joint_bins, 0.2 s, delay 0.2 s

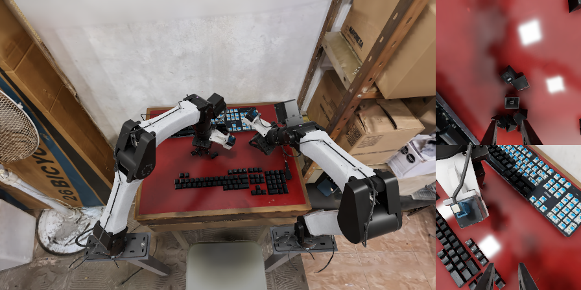R joints 14 75 53 -32 -23 -30, 309 -165 144, 41 51 -76, 78 -63 0, 27. L joints -41 132 114 -69 0 67, 351 8 54, 5 -4 -100, -95 31 -6, 27. Camera -164 -28 853, 54 -1 -84, -4 -100 -1

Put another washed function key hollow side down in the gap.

128 128 128 129 128 127 70 127 130 128 128 127 127 76
